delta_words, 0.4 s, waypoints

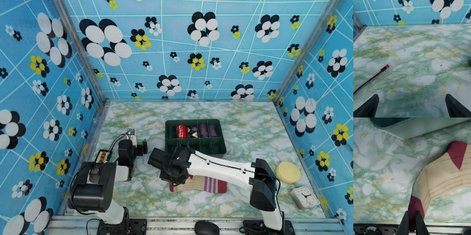R -27 760 292, -13 97 19, 96 17 -20, 9. L -220 810 504, 0 43 90, 100 3 -1, 90. Camera 879, -1 77 63, 100 1 0

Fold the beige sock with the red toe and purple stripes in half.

R right 47 up 39 near 4 tipnear 5 ccw 5 tipleft 8 close 9 L right 0
